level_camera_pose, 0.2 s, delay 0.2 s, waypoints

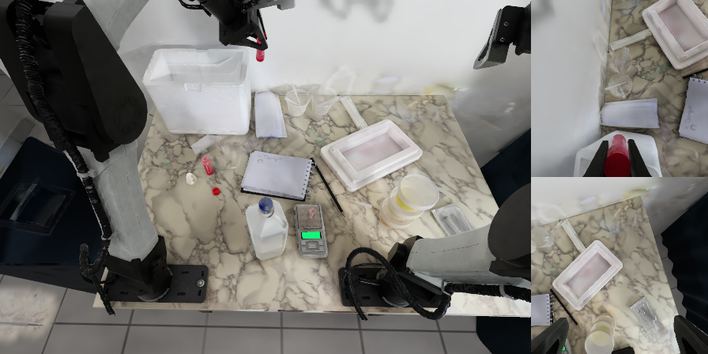R 363 247 334, 14 88 46, 96 0 -29, 94. L -11 308 507, 57 79 25, 4 27 -96, 18. Camera 560, -1 86 52, 100 1 0
R591562333514588546596500471094 L497577377557579525504527404018

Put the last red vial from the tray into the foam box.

L477575379554581522498528404005
